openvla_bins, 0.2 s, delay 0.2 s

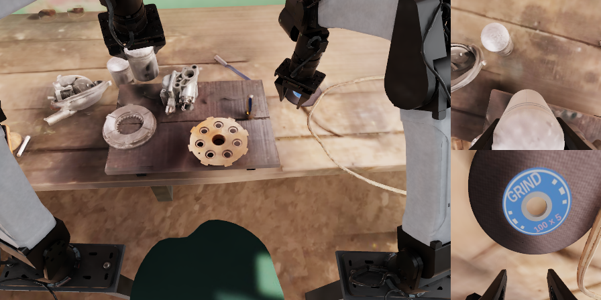R 167 -126 708, -6 56 82, 83 48 -27, 44. L -176 -204 575, -12 21 97, 95 -26 18, 58. Camera 559, 0 -53 -85

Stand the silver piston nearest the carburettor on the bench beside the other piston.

128 128 128 128 128 128 120 129 128 130 127 128 128 114
